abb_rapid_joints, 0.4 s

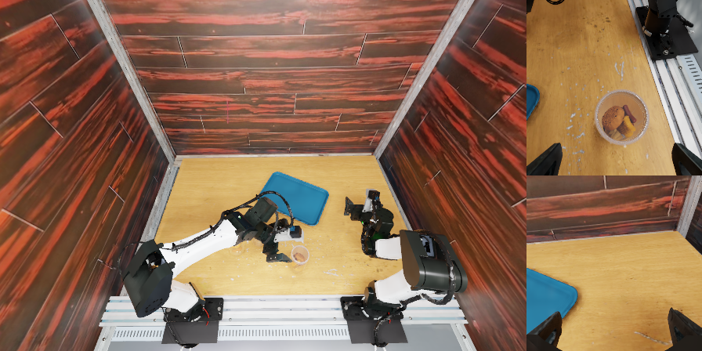R joints -9 88 16 59 -9 3, 378 -340 113, 97 0 -23, -1 -100 -7, 92. L joints -49 83 58 -29 36 39, 164 -27 159, -13 -74 -66, -99 17 1, 92. Camera -112 56 881, 64 1 -77, -1 -100 -1
T_ROB_R: MoveAbsJ [-9.1,88.2,16.2,58.9,-9.0,2.8], vmax, fine, tool0;
T_ROB_R: g_MoveTo 92.4;
T_ROB_L: MoveAbsJ [-48.8,83.5,57.7,-28.8,35.9,39.0], vmax, fine, tool0;
T_ROB_L: g_MoveTo 92.4;

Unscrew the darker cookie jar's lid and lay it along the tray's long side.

T_ROB_L: MoveAbsJ [-54.8,89.1,54.5,-14.6,31.6,32.1], vmax, fine, tool0;
